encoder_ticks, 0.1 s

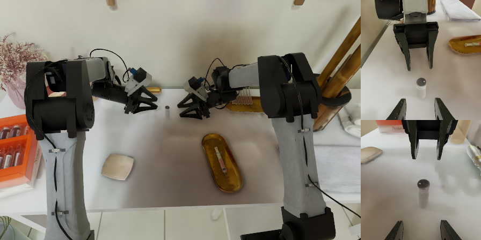R joints 5 140 97 -38 -70 -80, 447 -30 34, -3 94 -34, 100 3 0, 44. L joints -1 142 112 -67 68 98, 450 67 75, -6 -93 -37, -100 7 -1, 34. Camera -45 57 558, 64 -11 -76, -13 -99 4
2106,3641,3154,1613,1254,1135,44,2036,3658,3318,1284,2821,3162,34

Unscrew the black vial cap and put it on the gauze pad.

2109,3642,3142,1626,1254,1146,36,2032,3650,3303,1294,2821,3151,28
